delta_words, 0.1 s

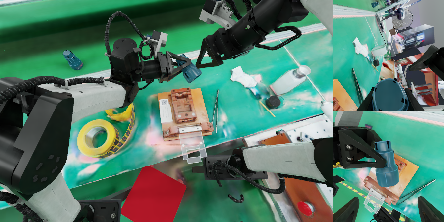R 120 325 280, -44 89 9, 76 32 56, 81. L 62 383 312, 97 6 24, 13 -94 -30, 39. Camera 559, 1 93 38, 100 -1 0

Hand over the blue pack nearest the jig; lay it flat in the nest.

R left 9 down 8 away 6 tipnear 1 ccw 7 tipright 3 close 1 L close 39
